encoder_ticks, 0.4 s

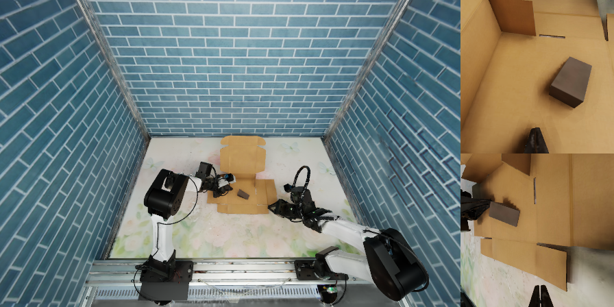R joints 22 70 21 2 -24 42, 245 -133 55, 41 62 -67, -2 -73 -68, 0. L joints -19 118 58 5 46 50, 365 53 15, 14 -81 -58, -99 -15 -2, 0. Camera -121 66 888, 64 -1 -77, -1 -100 1
2295,2843,2286,2068,1770,2522,0,1835,3392,2712,2104,2567,2618,0

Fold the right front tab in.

2292,2896,2271,2122,1765,2521,42,1832,3416,2702,2092,2524,2621,0
